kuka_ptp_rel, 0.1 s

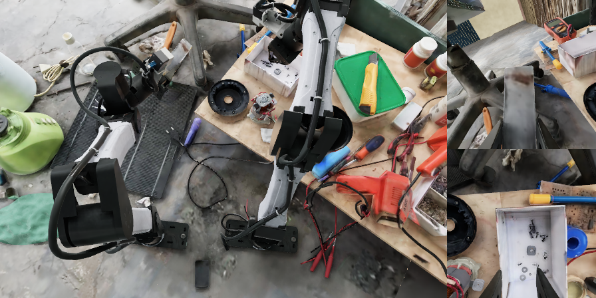R joints -4 120 132 -89 -17 -58, 436 -168 226, 28 26 -93, 78 -62 6, 33. L joints 14 84 40 33 47 30, 412 97 215, 78 -60 -14, -61 -71 -36, 32. Camera -43 -43 842, 33 0 -94, 3 -100 1

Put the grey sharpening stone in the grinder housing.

R: PTP_REL {A1 0.44, A2 -0.72, A3 -0.16, A4 -0.52, A5 -2.23, A6 1.31}
R: GRIP(33.7)
L: PTP_REL {A1 -0.12, A2 0.59, A3 -0.40, A4 2.62, A5 1.08, A6 -0.49}
L: GRIP(21.0)
